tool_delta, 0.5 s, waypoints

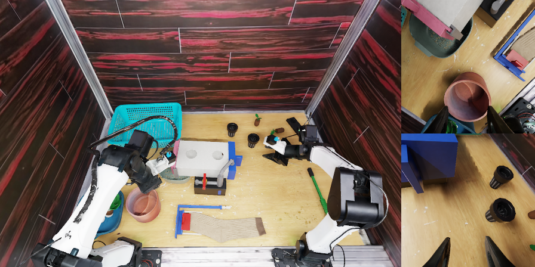R 282 765 514, -67 61 42, 38 -21 90, 41. L -175 678 335, 13 97 22, 57 11 -81, 47. Camera 882, -1 78 63, 100 1 0

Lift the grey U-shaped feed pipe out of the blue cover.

R537432486551497489499 L660554520503525480488
